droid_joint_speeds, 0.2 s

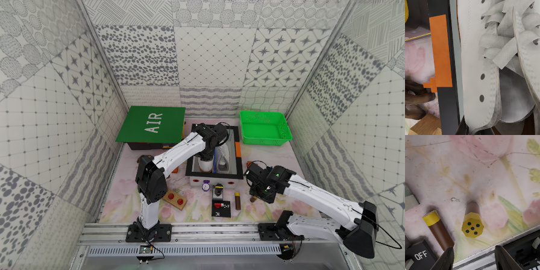R joints 48 63 51 -75 10 76, 134 -202 123, 16 -8 -98, -47 -88 0, 45. L joints -46 109 107 -79 -23 -33, 318 71 188, 36 16 -92, -15 -96 -22, 10. Camera -132 80 886, 63 -2 -77, -1 -100 2

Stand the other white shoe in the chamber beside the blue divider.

[0.00, 0.00, 0.00, 0.00, 0.00, 0.00, 0.51, 0.01, -0.03, -0.14, 0.12, 0.01, 0.01, 1.00]
